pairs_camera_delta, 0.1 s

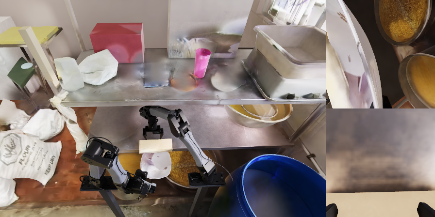R -66 210 1215, 3 88 47, 100 -4 2, 92. L -107 404 1083, 43 -7 90, -37 90 25, 5. Camera 1036, 0 -71 -70

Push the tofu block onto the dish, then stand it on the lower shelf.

R: position x=+1 y=+5 z=-3 rotation rx=-1.8 ry=+0.0 rz=+0.2 | L: position x=+1 y=-12 z=-5 rotation rx=+2.5 ry=+0.9 rz=-1.1 grip=-5
